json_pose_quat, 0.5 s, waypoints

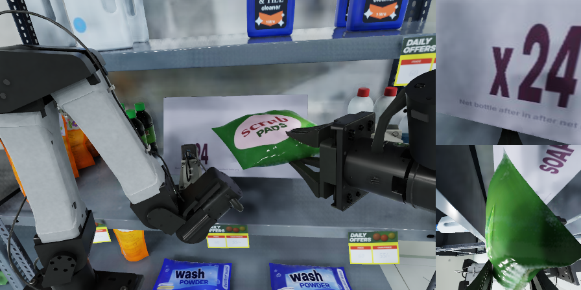R 73 -57 256, 73 66 -15, -12 -10 -99, 38. L 236 142 83, 97 21 -15, 21 -98 -1, 0. Camera -249 1 419, 89 14 -44, 13 -99 -6
{"right": {"position": [0.073, -0.057, 0.256], "rotation": [0.597, -0.692, 0.310, -0.262], "gripper": 0.038}, "left": {"position": [0.236, 0.142, 0.083], "rotation": [0.072, -0.755, -0.079, -0.647], "gripper": 0.000}}

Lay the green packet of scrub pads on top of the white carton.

{"right": {"position": [0.073, -0.058, 0.256], "rotation": [0.596, -0.694, 0.309, -0.262], "gripper": 0.000}, "left": {"position": [0.230, 0.144, 0.046], "rotation": [0.078, -0.758, -0.079, -0.643]}}
